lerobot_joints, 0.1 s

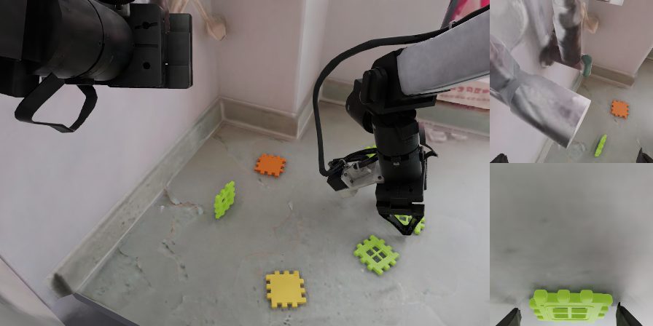R joints 14 115 72 -59 17 -55, 305 -203 17, -12 -33 -94, 94 -33 0, 69. L joints -24 53 65 -48 -19 -12, 274 170 315, 84 -1 -55, -2 -100 -1, 92. Camera -67 40 494, 71 4 -70, 4 -100 -2
{"right_j1.pos": 14.0, "right_j2.pos": 114.8, "right_j3.pos": 72.1, "right_j4.pos": -59.3, "right_j5.pos": 17.3, "right_j6.pos": -54.6, "right_grip.pos": 75, "left_j1.pos": -24.2, "left_j2.pos": 52.8, "left_j3.pos": 64.8, "left_j4.pos": -47.9, "left_j5.pos": -18.8, "left_j6.pos": -11.9, "left_grip.pos": 100}

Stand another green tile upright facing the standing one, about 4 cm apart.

{"right_j1.pos": 14.0, "right_j2.pos": 114.8, "right_j3.pos": 72.0, "right_j4.pos": -59.2, "right_j5.pos": 17.3, "right_j6.pos": -54.6, "right_grip.pos": 70, "left_j1.pos": -24.2, "left_j2.pos": 52.8, "left_j3.pos": 64.8, "left_j4.pos": -47.9, "left_j5.pos": -18.8, "left_j6.pos": -11.9, "left_grip.pos": 100}
